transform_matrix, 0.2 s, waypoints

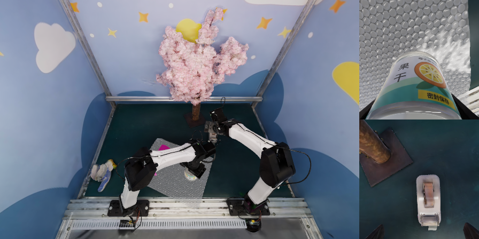R 412 -173 133, 58 -6 -82, -16 -99 -5, 95. L 169 -20 75, 0 0 -100, -63 -78 0, 79. Camera -123 59 874, 63 -1 -77, -1 -100 1
right matrix: 0.802 -0.161 0.575 0.412 -0.158 -0.986 -0.055 -0.173 0.576 -0.047 -0.816 0.133; gripper: 0.095
left matrix: 0.780 -0.626 0.002 0.169 -0.626 -0.780 0.003 -0.020 0.000 -0.003 -1.000 0.075; gripper: 0.079

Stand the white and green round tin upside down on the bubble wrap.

right matrix: 0.825 -0.149 0.545 0.404 -0.141 -0.988 -0.056 -0.178 0.548 -0.030 -0.836 0.108
left matrix: 0.781 -0.624 0.006 0.167 -0.624 -0.781 0.005 -0.023 0.002 -0.008 -1.000 0.066; gripper: 0.039
